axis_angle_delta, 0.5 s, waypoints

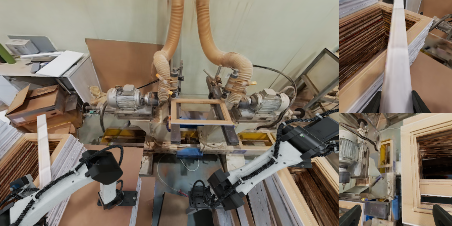R 131 -516 383, 30 -62 -72, -92 1 -39, 94. L 0 467 259, 68 53 -50, 62 -79 1, 41. Camera -111 -9 849, 66 -2 -75, 1 -100 3

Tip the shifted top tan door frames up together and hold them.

right position: 0.0 0.0 0.0; rotation: 0.53 0.64 0.55 0.3
left position: 0.6 0.1 1.7; rotation: 0.56 -0.82 0.12 1.8; gripper: 0.0
